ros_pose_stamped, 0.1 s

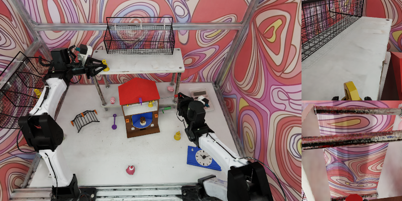R 399 -212 262, 97 18 -13, -13 -3 -99, 14. L 507 169 378, 38 -92 -12, -92 -38 -1, 22. Camera -123 -58 873, 63 -1 -78, -2 -100 -1
right_pose: {position: {x: 0.3987, y: -0.2115, z: 0.2625}, orientation: {x: -0.581, y: 0.478, z: -0.423, w: 0.505}}
right_gripper: {position: 0.0142}
left_pose: {position: {x: 0.5066, y: 0.1690, z: 0.3784}, orientation: {x: 0.621, y: -0.420, z: 0.553, w: 0.364}}
left_gripper: {position: 0.0223}

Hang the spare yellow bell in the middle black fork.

right_pose: {position: {x: 0.3986, y: -0.2115, z: 0.2626}, orientation: {x: -0.581, y: 0.477, z: -0.423, w: 0.506}}
right_gripper: {position: 0.0111}
left_pose: {position: {x: 0.5007, y: 0.1792, z: 0.3907}, orientation: {x: 0.622, y: -0.419, z: 0.552, w: 0.364}}
left_gripper: {position: 0.0117}
